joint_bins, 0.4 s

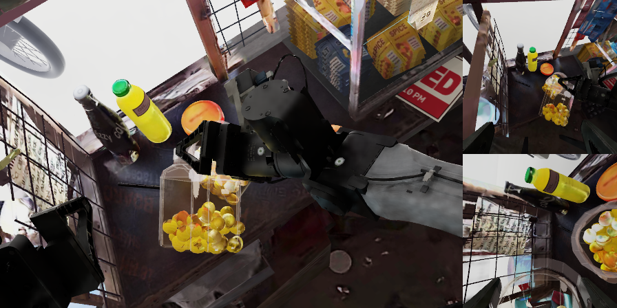R joints 38 82 51 3 -17 62, 312 75 204, 49 76 -43, 6 -52 -85, 81. L joints -17 59 111 -91 -8 -14, 175 199 425, 78 -10 -62, -4 -99 11, 92. Camera 16 -8 744, 46 7 -88, -24 -95 -21

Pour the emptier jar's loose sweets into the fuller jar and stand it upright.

116 137 131 132 106 143 111 128 128 128 128 128 128 255
